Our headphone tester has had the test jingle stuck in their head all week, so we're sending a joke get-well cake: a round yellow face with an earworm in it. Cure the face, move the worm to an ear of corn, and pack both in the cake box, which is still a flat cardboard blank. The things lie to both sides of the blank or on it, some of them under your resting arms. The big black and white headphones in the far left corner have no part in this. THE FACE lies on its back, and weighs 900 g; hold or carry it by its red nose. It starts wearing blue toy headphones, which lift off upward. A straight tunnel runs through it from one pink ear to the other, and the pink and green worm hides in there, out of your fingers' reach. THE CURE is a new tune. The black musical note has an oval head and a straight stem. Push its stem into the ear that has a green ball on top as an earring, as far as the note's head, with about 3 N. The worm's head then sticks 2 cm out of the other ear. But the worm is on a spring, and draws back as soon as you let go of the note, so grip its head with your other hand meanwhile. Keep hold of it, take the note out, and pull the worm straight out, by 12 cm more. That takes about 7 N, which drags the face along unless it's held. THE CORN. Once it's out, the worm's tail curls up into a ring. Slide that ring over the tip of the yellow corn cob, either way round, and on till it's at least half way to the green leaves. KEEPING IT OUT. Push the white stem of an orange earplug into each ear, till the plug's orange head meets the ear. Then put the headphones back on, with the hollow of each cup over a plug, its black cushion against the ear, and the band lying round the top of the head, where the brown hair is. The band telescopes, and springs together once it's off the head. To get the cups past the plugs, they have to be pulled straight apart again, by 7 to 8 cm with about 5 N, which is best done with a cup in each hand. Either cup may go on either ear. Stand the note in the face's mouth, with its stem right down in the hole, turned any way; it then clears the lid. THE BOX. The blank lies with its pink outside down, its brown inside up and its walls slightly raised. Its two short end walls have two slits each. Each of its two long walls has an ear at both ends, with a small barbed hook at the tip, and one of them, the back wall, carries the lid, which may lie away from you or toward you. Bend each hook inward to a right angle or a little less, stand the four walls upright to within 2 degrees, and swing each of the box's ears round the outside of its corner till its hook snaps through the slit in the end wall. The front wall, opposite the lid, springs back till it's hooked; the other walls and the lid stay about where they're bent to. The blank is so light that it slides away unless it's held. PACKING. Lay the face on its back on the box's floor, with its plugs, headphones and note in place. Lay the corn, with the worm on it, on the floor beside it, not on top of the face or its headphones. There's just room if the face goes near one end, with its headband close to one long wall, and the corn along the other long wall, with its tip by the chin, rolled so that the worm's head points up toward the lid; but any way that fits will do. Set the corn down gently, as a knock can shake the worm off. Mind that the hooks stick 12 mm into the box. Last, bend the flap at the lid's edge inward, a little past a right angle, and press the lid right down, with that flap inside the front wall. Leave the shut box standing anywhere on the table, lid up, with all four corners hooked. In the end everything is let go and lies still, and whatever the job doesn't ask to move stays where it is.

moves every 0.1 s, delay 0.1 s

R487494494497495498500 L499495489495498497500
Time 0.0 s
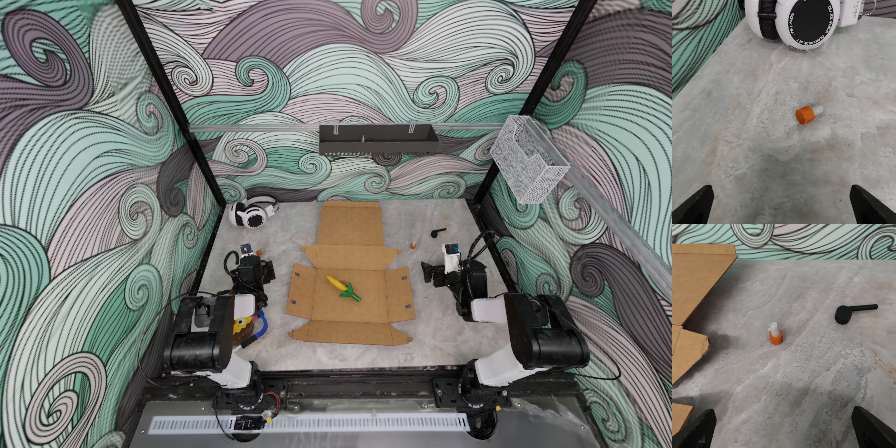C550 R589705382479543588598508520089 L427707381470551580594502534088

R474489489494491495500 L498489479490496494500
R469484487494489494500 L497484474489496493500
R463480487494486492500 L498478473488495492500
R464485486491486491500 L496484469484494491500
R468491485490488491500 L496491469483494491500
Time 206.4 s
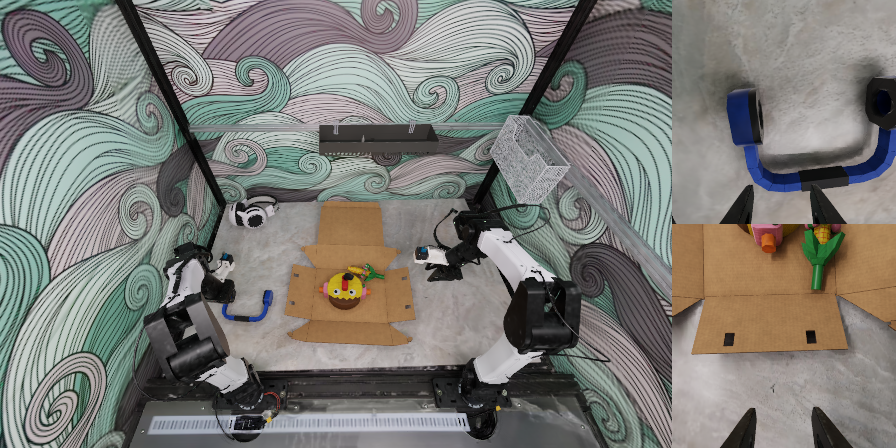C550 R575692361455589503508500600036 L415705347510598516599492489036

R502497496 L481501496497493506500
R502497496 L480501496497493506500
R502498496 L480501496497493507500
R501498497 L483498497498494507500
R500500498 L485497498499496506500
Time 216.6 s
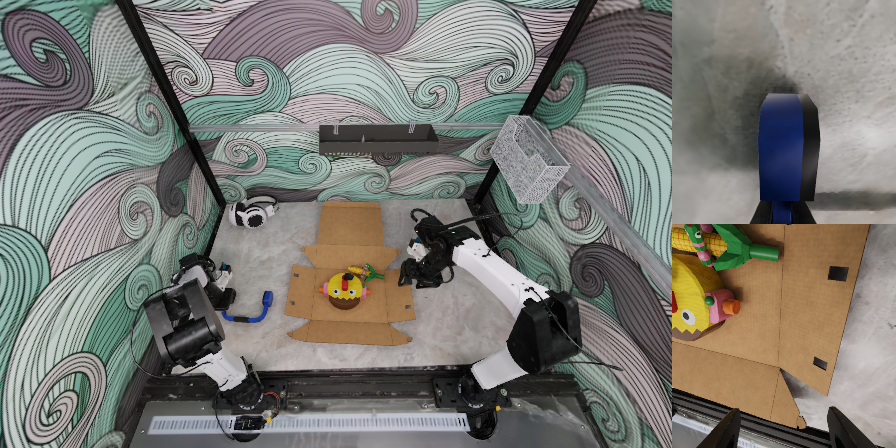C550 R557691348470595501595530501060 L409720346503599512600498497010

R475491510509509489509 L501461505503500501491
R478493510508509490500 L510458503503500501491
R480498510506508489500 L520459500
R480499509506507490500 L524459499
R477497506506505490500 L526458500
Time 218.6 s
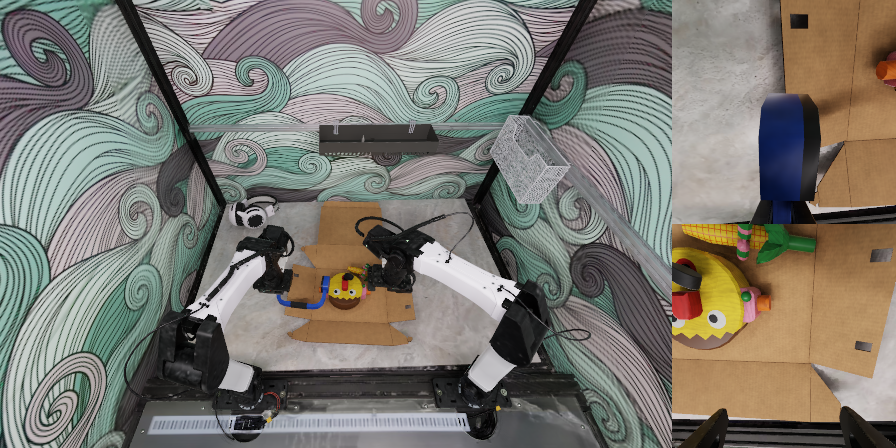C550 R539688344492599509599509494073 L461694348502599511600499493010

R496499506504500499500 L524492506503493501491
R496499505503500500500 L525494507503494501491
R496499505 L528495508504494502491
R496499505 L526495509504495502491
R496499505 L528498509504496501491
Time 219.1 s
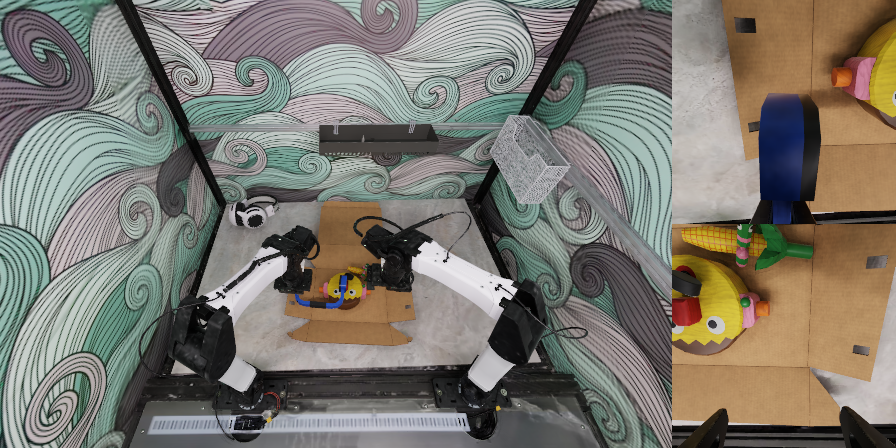C550 R539688345493599510600507494073 L474696347500600509600500495010

R496499505 L523498510505495500491
R496499505 L522498511505495500491
R497499503 L517496511506496500491
R498500502 L514495512506497500491
L512494512506497500491
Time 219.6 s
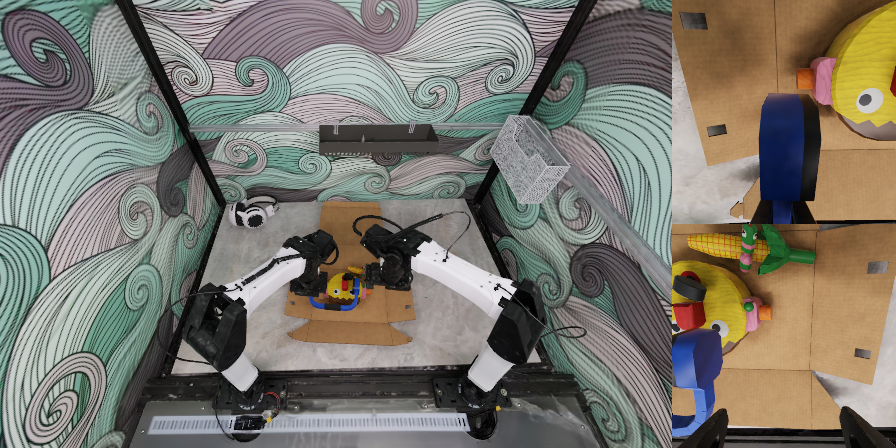C550 R538688346493599512600508494073 L483699347500600508600501497010

L512494511505498500491
L511494511505498500491
L510494511505498500491
L510494510505498500491
L510494510505498500491
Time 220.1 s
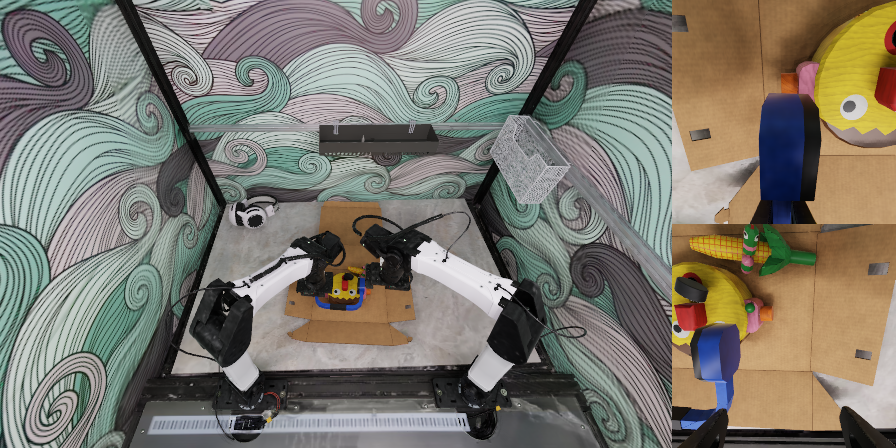C550 R538688346493599512600508494073 L487700347499600509600501498010

L509494510505498500491
L506493511505499500491
L503492511505499500491
L502491510505499500491
L501491510505499500491
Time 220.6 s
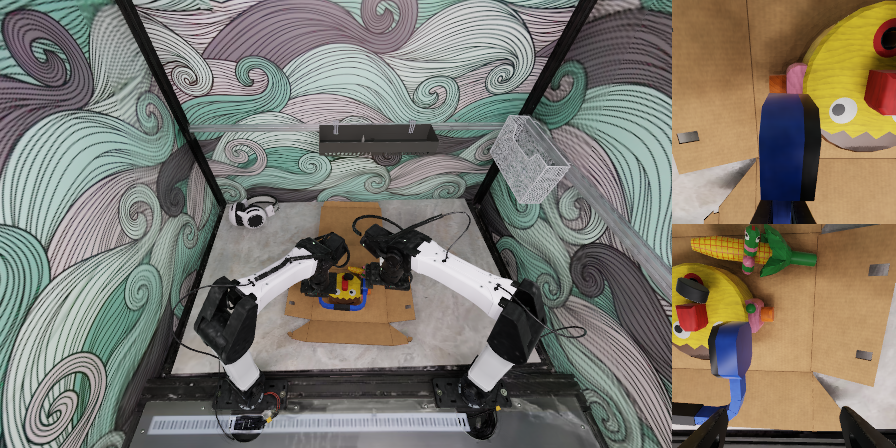C550 R538688346493599513600508494073 L490701348499600509600501498010

L501491510505499500491
L501491510505499500491
L501491510505499500491
L501491509505499501491
L501492508504499500491
L500495505503500501491
L499497503
L499497502
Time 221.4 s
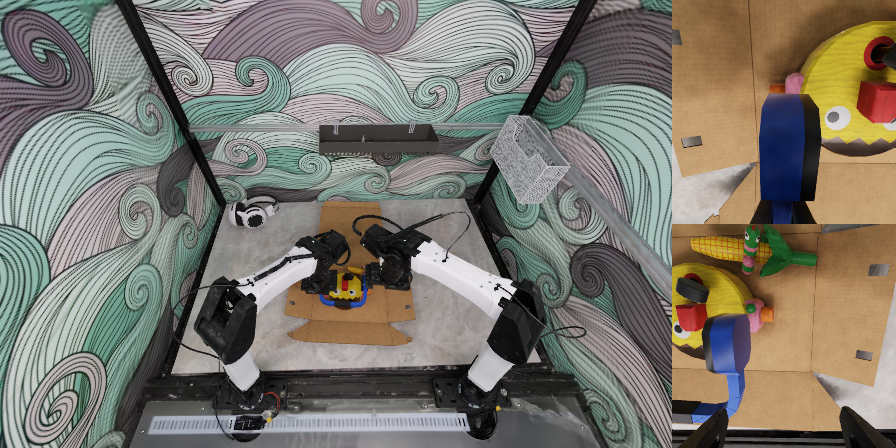C550 R538688346493599513600508494073 L490699349499599512600501499010

L500497502
L500497502
L500497502
L500497502
L500497502
L500498501
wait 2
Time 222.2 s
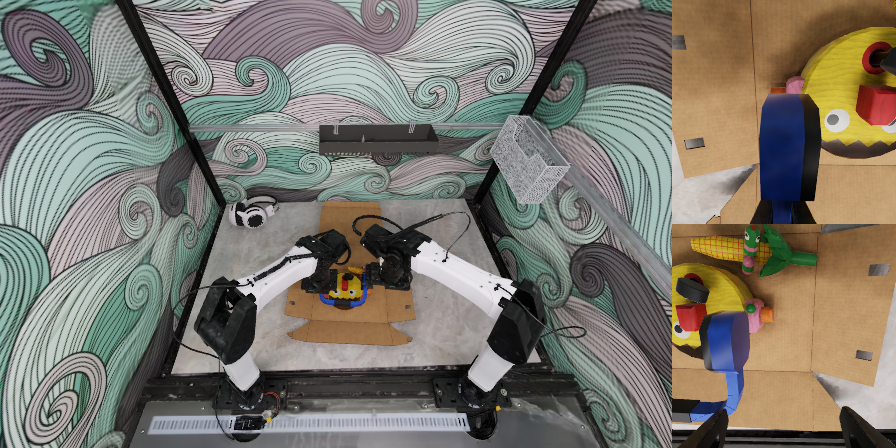C550 R538688346493599513600508494073 L490699350499599513600501499010

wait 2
R493506497
R487512495499500501500
R488512495
R490515497498500501500
R492516498
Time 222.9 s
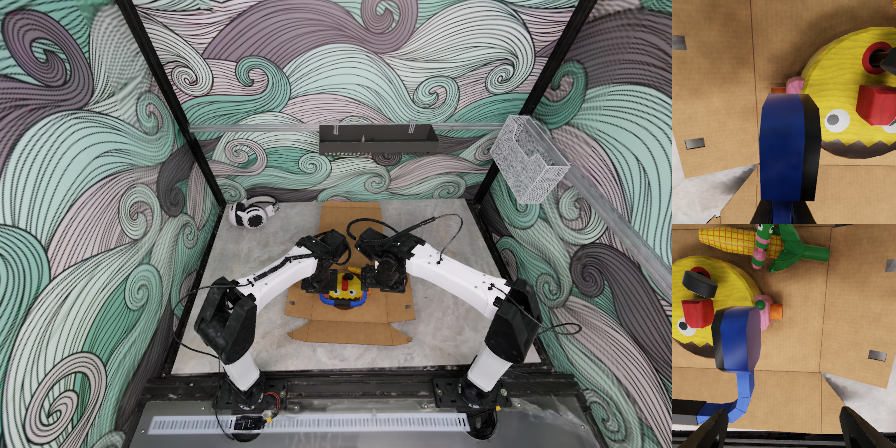C550 R535690345492599513600508495073 L490699350499599513600502499010

R494514498
R496515497
R497513498
R498513498
R498511498
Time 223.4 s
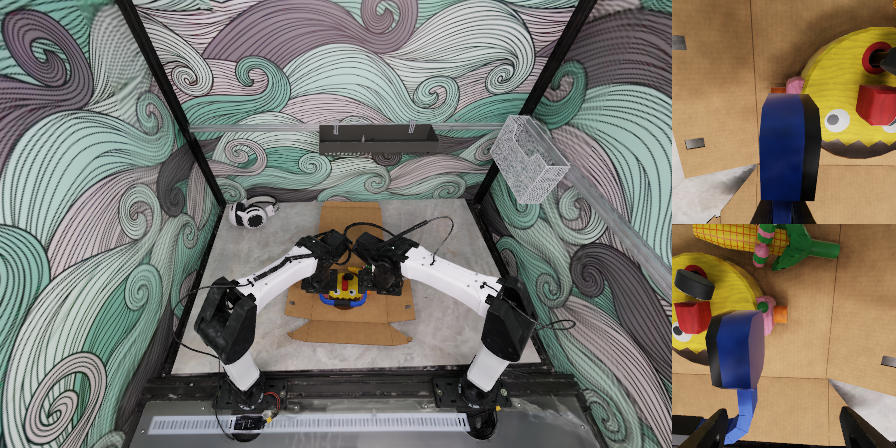C550 R533694345493599512600508495073 L490699350499599513600502499010

R498511498
R498511498
R499512498
R499512498
R499510498
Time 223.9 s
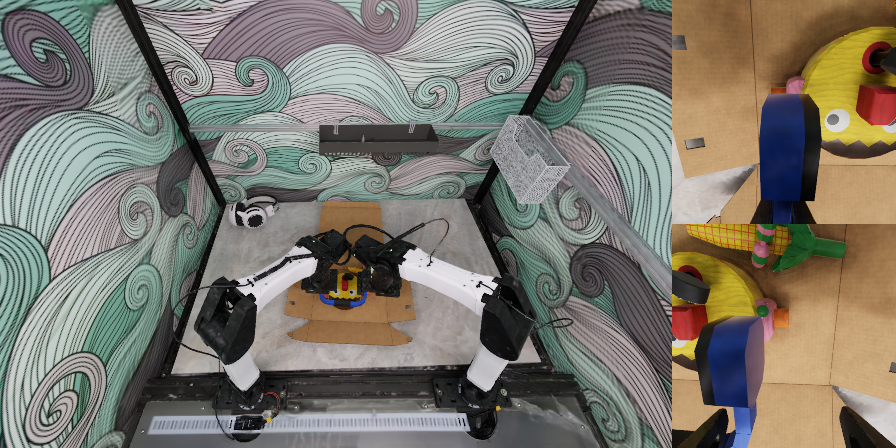C550 R533697346492599513599508495073 L490699350499599513600502499010

R499507498
R500505497
R500504497
R501504496
R501504496
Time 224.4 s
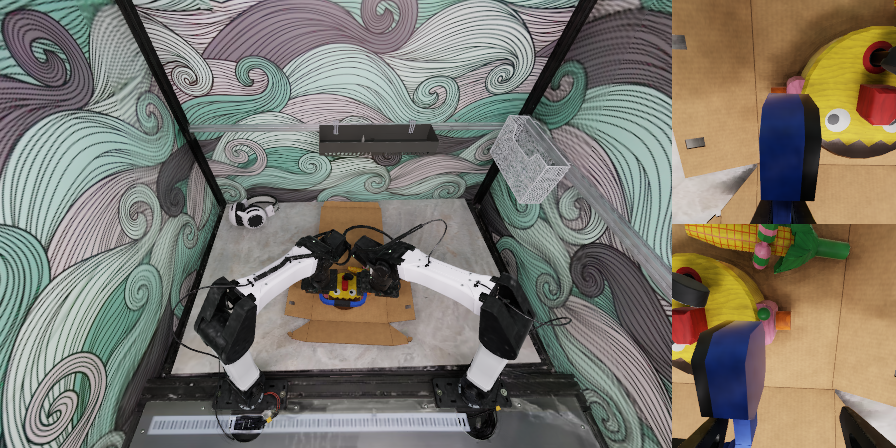C550 R532699346492599513599509495073 L490699350498599513600502499010

R501504496
R501504496
R501504496
R501503496
R500502498
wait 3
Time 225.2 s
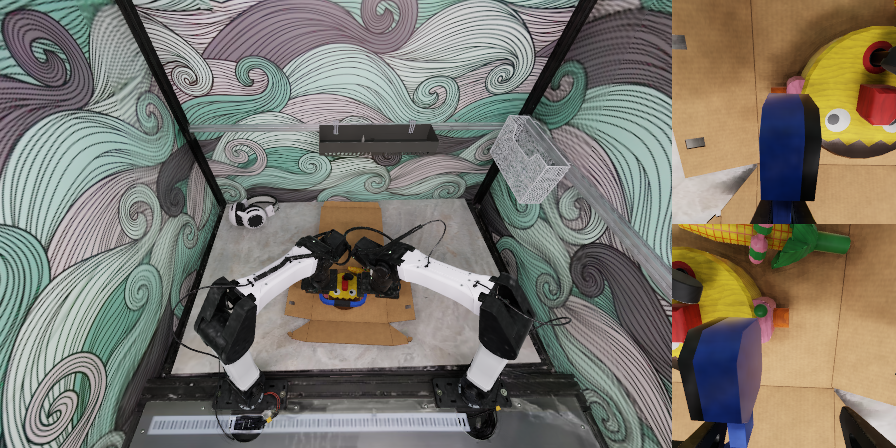C550 R532699346492599512599508495073 L490699350498599513600502499010

R500500499499500500460
R501500499499500500460
R502500499499500499460
R510501498499501496466 L497500500
R512502498499501495475 L497500499
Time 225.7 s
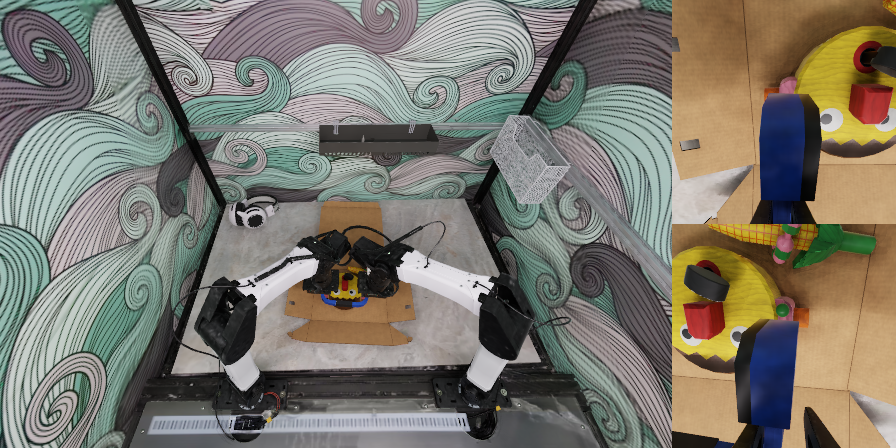C550 R528699346486598512599514496019 L491699350499599514600501498010

R515502498499500493488 L497500500
R514502497499498493488 L497500500
R514502497499497494489 L497500500
R514502497499497494490 L497500500
R514502497499497494490 L497500500
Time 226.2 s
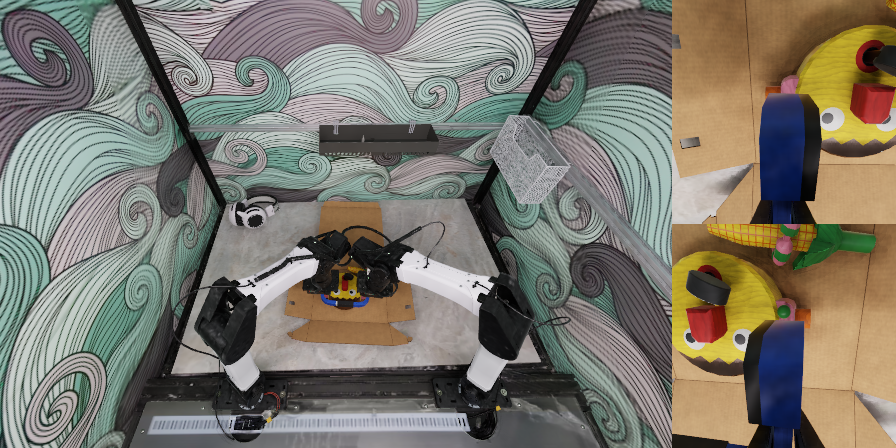C550 R528699346486598513599515493012 L491699350499599514600501499010

R514502497499497493490 L497500500
R514502497499497493490 L497500500
R516501498499497492490 L492500500499500500491
R518501499499496491490 L488501501
R520500500498496490490 L484501501499499500491
R522499501498495489490 L481502500
R523499500498494488490 L480502498498498501491
R525498500499494487490 L479502497
R528500500499494486490 L480503497
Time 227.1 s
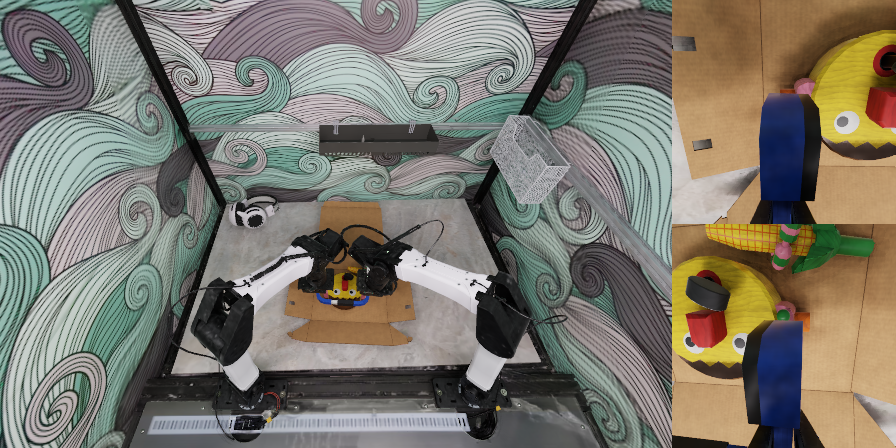C550 R528699347487598512599514492012 L487699351499599513600501500010

R529501500499494486490 L479505497498498501491
R531503500499495486490 L481507498
R532505499499495486490 L483509497
R532505499499495486490 L485509497
R531507498499495486490 L485510496
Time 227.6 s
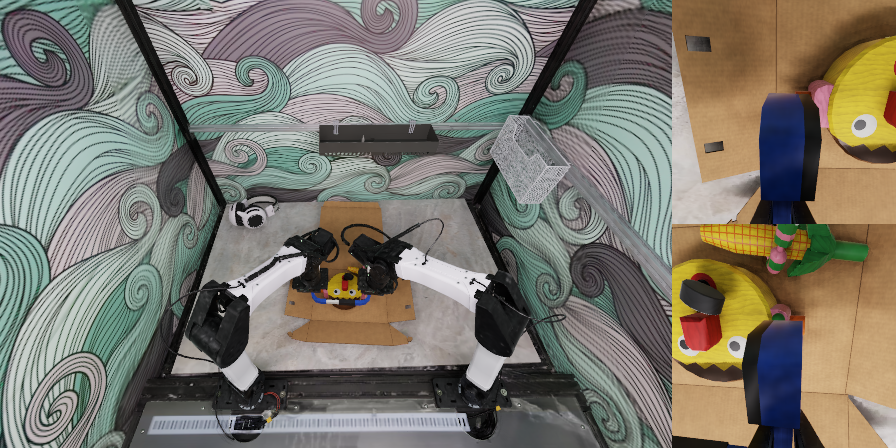C550 R529699348488599512599513494012 L483700351501599513600499501010

R532509497499495487490 L485511496498499503491
R532511497499496487490 L484512496498499503491
R531509497499496488490 L485510497499500503491
R529505498499496488490 L487507497
R527502499500495488490 L489504497
